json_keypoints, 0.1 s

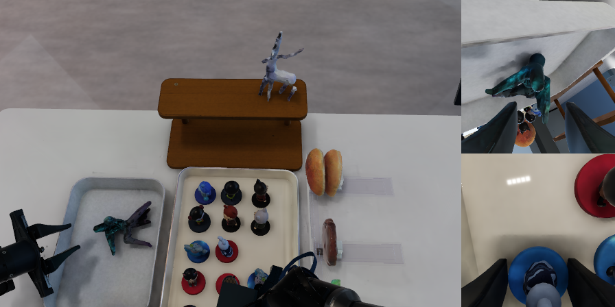R 183 -13 17, 4 24 -97, 99 -17 0, 44. L 292 338 86, 61 -54 -58, 79 40 46, 35. Camera 5 -12 866, 52 7 -85, 6 -100 -4
{"right": {"points": [178.3, -41.4, 133.0, 151.2, -7.5, 16.6, 214.5, -18.6, 16.4]}, "left": {"points": [219.3, 402.8, 154.9, 314.4, 348.9, 98.2, 270.6, 326.6, 72.9]}}

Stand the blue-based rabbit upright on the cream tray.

{"right": {"points": [178.4, -41.5, 132.7, 143.5, -6.0, 16.4, 222.1, -19.8, 16.0]}, "left": {"points": [219.2, 402.5, 155.2, 314.5, 348.7, 98.6, 270.4, 326.3, 73.0]}}
